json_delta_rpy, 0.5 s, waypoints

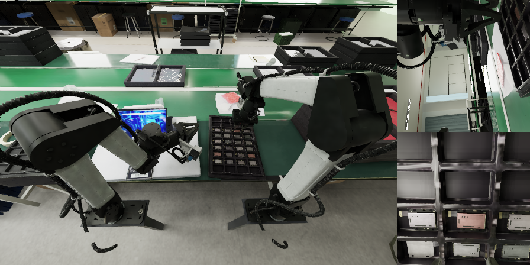R 342 -208 66, 14 3 -99, -6 -100 -4, 33. L 282 -1 133, 57 -82 -3, 7 8 -99, 22. Camera -77 -1 558, 62 -2 -79, -2 -100 1

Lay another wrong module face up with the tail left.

{"right": {"position": {"x": -8.9, "y": 1.2, "z": -6.3}, "rotation": {"roll": -0.6, "pitch": 2.6, "yaw": -0.6}, "grip": 0.34}}
